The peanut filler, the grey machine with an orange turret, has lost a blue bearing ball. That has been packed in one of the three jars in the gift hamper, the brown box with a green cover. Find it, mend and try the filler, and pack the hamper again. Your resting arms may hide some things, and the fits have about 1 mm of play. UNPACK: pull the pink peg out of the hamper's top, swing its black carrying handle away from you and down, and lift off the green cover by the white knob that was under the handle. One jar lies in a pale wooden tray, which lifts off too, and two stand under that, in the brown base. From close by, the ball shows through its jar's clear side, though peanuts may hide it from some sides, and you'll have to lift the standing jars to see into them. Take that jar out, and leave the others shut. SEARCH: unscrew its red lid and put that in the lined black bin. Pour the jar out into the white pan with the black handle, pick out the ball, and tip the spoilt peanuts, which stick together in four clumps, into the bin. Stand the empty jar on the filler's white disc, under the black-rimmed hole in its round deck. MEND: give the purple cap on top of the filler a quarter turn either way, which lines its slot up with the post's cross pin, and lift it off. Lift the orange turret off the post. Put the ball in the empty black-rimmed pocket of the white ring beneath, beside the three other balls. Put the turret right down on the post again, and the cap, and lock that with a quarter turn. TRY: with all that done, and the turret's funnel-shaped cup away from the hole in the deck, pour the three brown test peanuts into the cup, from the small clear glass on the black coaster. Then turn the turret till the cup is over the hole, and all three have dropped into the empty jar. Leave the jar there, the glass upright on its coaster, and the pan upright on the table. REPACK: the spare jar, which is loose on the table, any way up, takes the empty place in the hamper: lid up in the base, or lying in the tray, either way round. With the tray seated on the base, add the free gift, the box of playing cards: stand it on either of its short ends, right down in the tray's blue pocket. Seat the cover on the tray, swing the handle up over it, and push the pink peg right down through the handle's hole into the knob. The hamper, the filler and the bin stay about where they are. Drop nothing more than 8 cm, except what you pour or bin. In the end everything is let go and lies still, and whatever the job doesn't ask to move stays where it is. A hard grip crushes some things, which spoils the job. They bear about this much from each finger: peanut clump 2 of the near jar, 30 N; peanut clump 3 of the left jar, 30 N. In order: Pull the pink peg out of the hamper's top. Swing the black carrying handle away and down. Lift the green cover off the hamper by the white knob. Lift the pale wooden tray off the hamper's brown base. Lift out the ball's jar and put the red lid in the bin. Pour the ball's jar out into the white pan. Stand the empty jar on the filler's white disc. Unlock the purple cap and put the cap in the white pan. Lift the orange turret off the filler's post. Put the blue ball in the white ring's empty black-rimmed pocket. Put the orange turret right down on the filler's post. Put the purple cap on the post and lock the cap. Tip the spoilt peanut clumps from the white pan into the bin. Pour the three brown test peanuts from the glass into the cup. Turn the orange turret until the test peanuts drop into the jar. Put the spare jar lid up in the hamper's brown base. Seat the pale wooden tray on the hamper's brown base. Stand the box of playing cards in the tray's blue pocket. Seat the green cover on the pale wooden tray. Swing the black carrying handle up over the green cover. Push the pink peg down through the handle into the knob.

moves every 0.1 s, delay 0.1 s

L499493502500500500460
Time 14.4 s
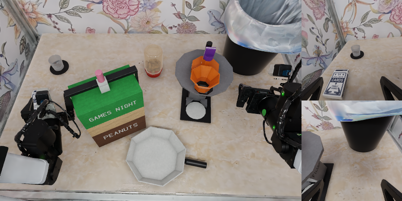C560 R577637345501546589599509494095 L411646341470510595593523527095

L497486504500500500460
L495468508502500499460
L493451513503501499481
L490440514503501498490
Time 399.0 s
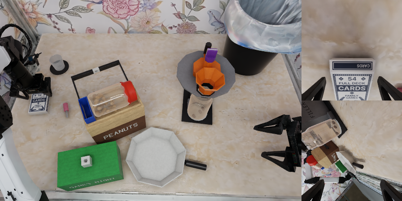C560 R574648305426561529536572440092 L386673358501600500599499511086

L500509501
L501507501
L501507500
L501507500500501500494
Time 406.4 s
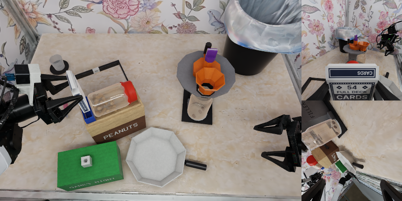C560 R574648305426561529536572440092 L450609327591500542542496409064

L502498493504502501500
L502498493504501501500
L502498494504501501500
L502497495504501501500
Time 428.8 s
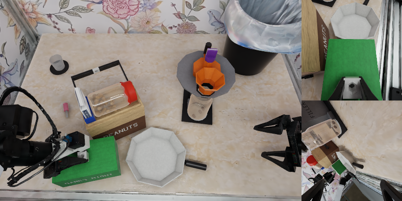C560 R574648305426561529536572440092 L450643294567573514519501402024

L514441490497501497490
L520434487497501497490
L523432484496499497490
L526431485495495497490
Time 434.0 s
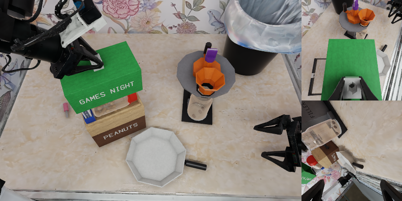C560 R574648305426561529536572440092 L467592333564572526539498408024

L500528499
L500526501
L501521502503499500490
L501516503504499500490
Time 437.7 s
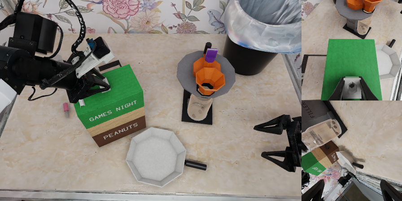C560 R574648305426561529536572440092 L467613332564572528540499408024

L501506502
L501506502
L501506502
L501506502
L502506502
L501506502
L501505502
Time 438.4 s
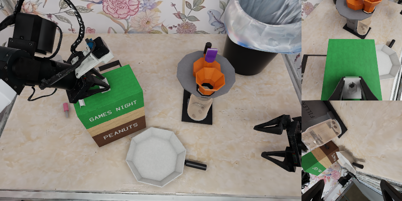C560 R574648305426561529536572440092 L466613332565571528540499409024

L501505502
L501505502
L501505502
L501505502
L501505502
L501505502
L501505502
L501505502
L501501502
L501497502
L501498502500500501522
L501497502500500501522
L501497502500500501516
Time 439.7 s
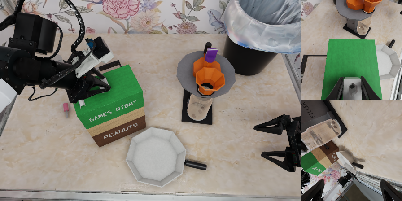C560 R574648305426561529536572440092 L467613332565571527540499408037

L499496500
L498495499
L498495499
L498495498
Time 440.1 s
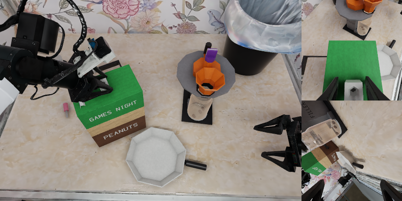C560 R574648305426561529536572440092 L467613333565571527540499408045

L498497498
L493491495
L489484493
L485475492
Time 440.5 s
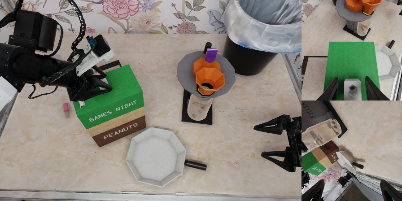C560 R574648305426561529536572440092 L467610332565571527540499408045

L481474491
L481482490498501502500
L483489488497501502500
L478496489497501503500
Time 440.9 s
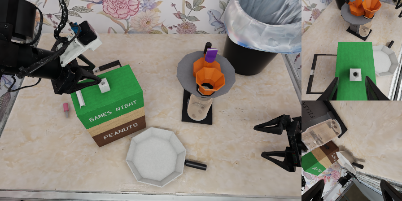C560 R574648305426561529536572440092 L461601331563571531541503409045

L471498490498501503500
L463502493500500505491
L459506494502501506491
L464508494502502506491
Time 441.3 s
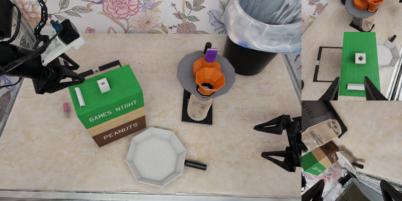C560 R574648305426561529536572440092 L450600331558574533544505410037

L464512497503502507500
L465517500503502508500
L461522502504500509500
L472521501502501507500
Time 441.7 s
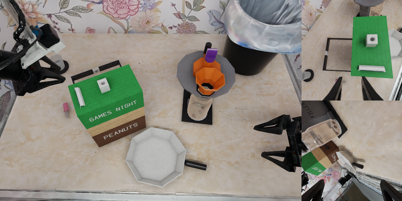C560 R574648305426561529536572440092 L439602331554576536544511411033

L476525507502500509500
L479527514504500510500
L475534520504498511500
L478537527503497511500
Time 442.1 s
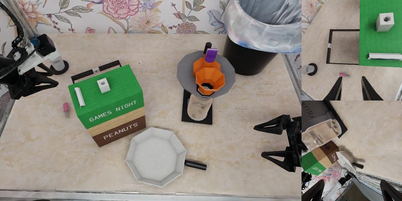C560 R574648305426561529536572440092 L433610334548579537543515411033

L483536533502497511500
L487538537501498511500
L491529527501498508500
L495528527500498507500
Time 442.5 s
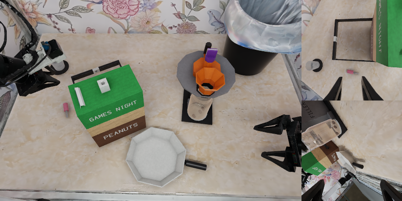C560 R574648305426561529536572440092 L428620343540583539543520412033

L498527529499498507500
L499532535498498507500
L499526528498498506500
L498520530499497506500
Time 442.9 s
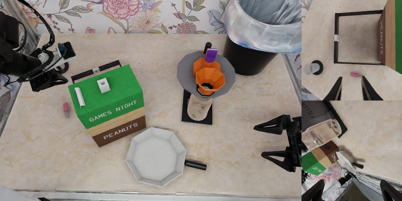C560 R574648305426561529536572440092 L429630351535587536541520411033

L500517532500497506500
L501521538500498507500
L500520528499498505500
L501522525498498505500
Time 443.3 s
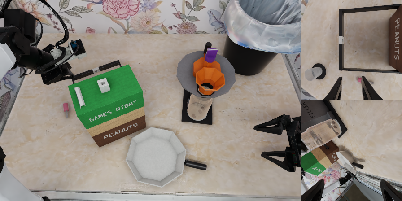C560 R574648305426561529536572440092 L431638361530589533539521410033

L501519524499497505500
L501519526500498505500
L501520523499498504500
L501518518499498503500
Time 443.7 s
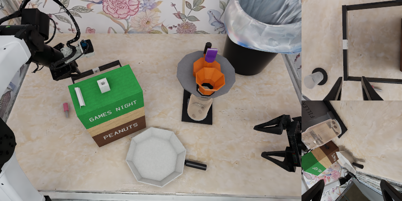C560 R574648305426561529536572440092 L432643367527591532538521410033

L499510512500497502500
L499508510500497502500
L499507509500498502500
L500509510
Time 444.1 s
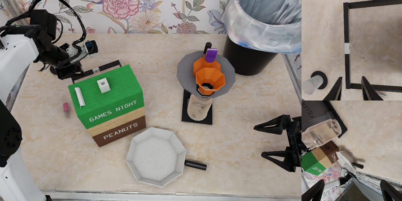C560 R574648305426561529536572440092 L433646371525592532538521410033

L500512508
L500512508
L500511508500498502500
L499510508
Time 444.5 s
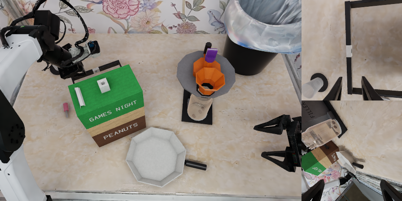C560 R574648305426561529536572440092 L434649372524592531537520410033

L499507507
L498504505
L498503504
L498502504
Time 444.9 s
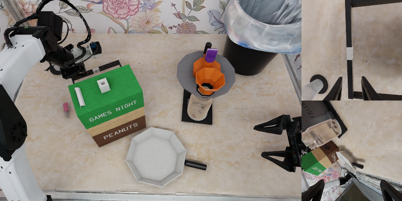C560 R574648305426561529536572440092 L434650373524592531537521410033

L498503503
L498503503
L498503502
L499503501
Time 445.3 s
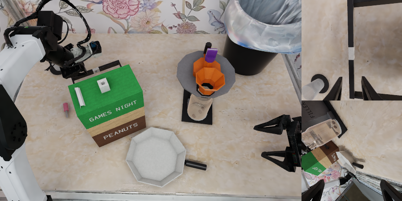C560 R574648305426561529536572440092 L434650374523592532538522410033

L499502501
hold
hold
hold
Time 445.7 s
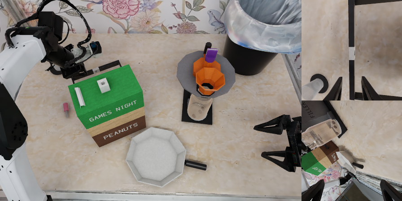C560 R574648305426561529536572440092 L434651374522592532539521410033

hold
L501502501
L501505501
L501512503
L501518503
L502523503498499500500
L502525501
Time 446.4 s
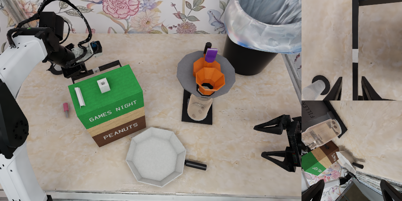C560 R574648305426561529536572440092 L434653376522592533539523411033

L502523500
L502519498
L501517498
L502516498
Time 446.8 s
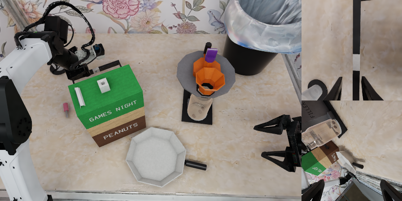C560 R574648305426561529536572440092 L435657378522592533539522411033

L502516497
L501516496
L501515496
L501513495
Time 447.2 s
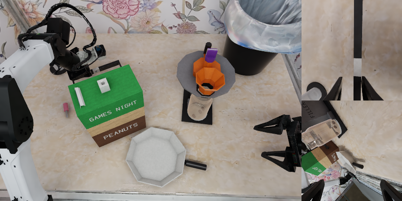C560 R574648305426561529536572440092 L435659379522592533539523411033

L501512495
L501510494
L500510494
L500510493497500500495
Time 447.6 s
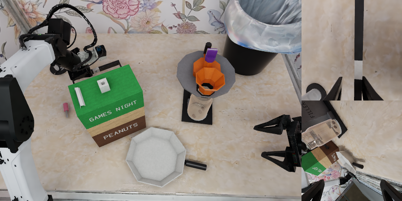C560 R574648305426561529536572440092 L435660379522592533539523411033

L500509493497500500495
L500508494497500500494
L500505496498500500494
L500502498499500500494
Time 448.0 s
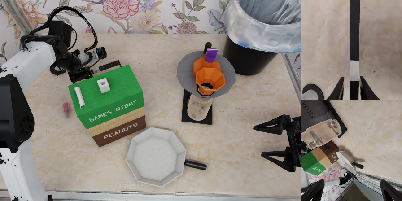C560 R574648305426561529536572440092 L435661378522592532539521411026

L500501498499500500494
L500500499500500500494
L500500499500500500494
L500500499500500500494
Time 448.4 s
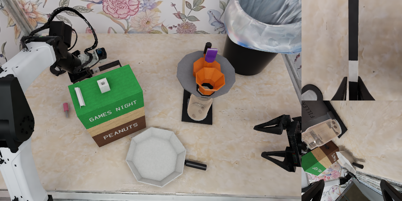C560 R574648305426561529536572440092 L435662377522592531539521410017

L500499500500500500494
L500498501500500500495
L500498501501500500495
L500498501501501500495
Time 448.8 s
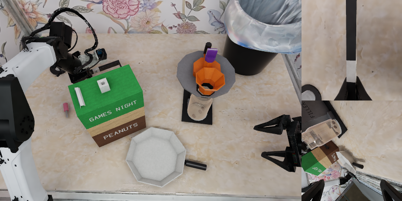C560 R574648305426561529536572440092 L435662377522593531540520411012

L500498501501501500495
L500498501501501500507
L500498501
L500498501
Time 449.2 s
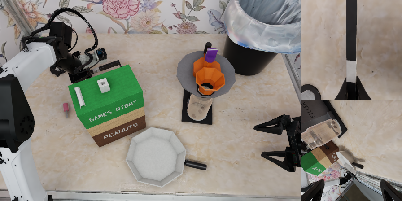C560 R574648305426561529536572440092 L435662377522593531540520411012

L500498501
L501498501
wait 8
L500494501
L500490501502501501500
L501480500504501502500
L501470499506501503500
L501460497509500504500
L502450495510500505500
L503447492511499505500
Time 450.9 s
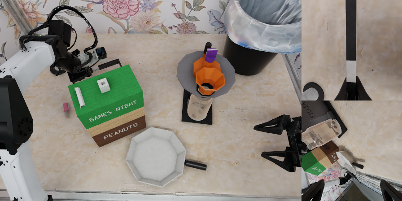C560 R574648305426561529536572440092 L436658377521592533539523411012

L504450490510499504500
L505455488510498504500
L505457487509498504500
L506458484509498504500
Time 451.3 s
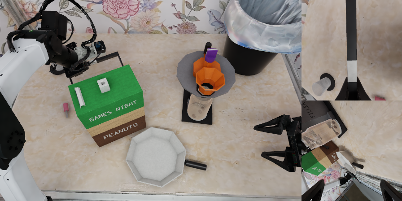C560 R574648305426561529536572440092 L437646374518589542536533413011

L507458482509498503500
L508459478509497503500
L509459475508497503500
L510460473508497503500
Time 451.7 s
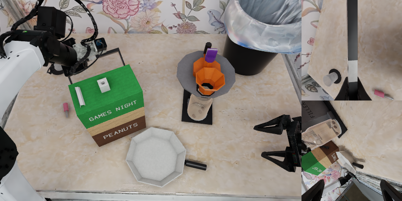C560 R574648305426561529536572440092 L439636371514586550534543416012

L511462471507497502500
L511465468507497502500
L512467467507498502500
L513470465508498502507
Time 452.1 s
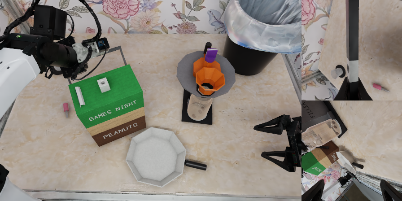C560 R574648305426561529536572440092 L442627364510581557532552421014

L514472463508498502500
L514474462511498503500
L514477462512498504500
L514481462514498505500
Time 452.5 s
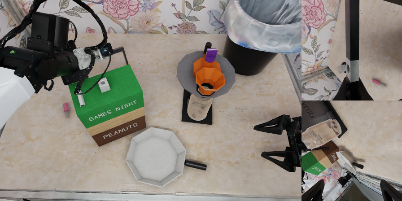C560 R574648305426561529536572440092 L446618356506574567529563428015

L514484463515498505507
L514487463515498505500
L514489464515498505500
L513493466514498505500
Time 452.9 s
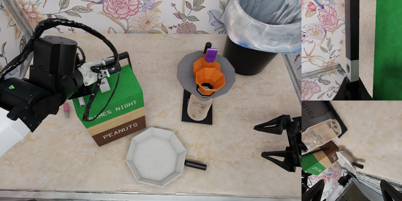C560 R574648305426561529536572440092 L451612345501560580523578442016

L511495471513497505500
L507498479509497503500
L505500483507498502500
L505500485506498502500
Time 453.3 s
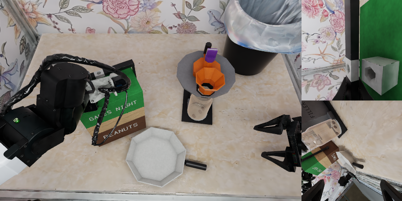C560 R574648305426561529536572440092 L454610336498547588518587454016

L505501485506498501500
L504501487505498501500
L503501488505499501500
L503501489504499501500
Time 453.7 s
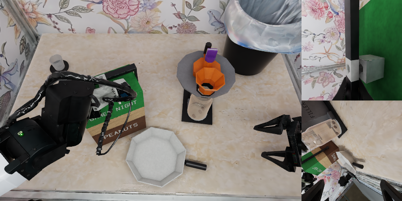C560 R574648305426561529536572440092 L456609333496541591515590460016

L502501490504499500500
L502501491503499500500
L502500491503499500500
L502501493
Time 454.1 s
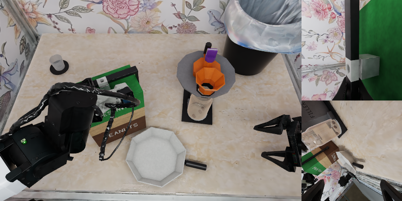C560 R574648305426561529536572440092 L457609330494537593514592464016

L501501494
L500502496
L500502496
L500502496
